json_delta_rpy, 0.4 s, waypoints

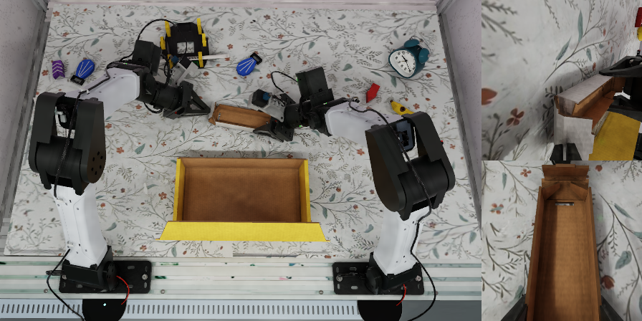R 380 -42 13, 14 75 -64, 98 -19 -1, 51. L 404 97 33, -1 -81 -59, -9 -59 80, 3. Camera -6 11 867, 31 -1 -95, 1 -100 1

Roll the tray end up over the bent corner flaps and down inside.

{"right": {"position": {"x": -0.1, "y": 0.0, "z": 0.0}, "rotation": {"roll": 0.0, "pitch": 0.0, "yaw": 0.1}, "grip": 0.52}, "left": {"position": {"x": 2.2, "y": 0.0, "z": 5.6}, "rotation": {"roll": 1.0, "pitch": -1.2, "yaw": 0.5}, "grip": 0.02}}
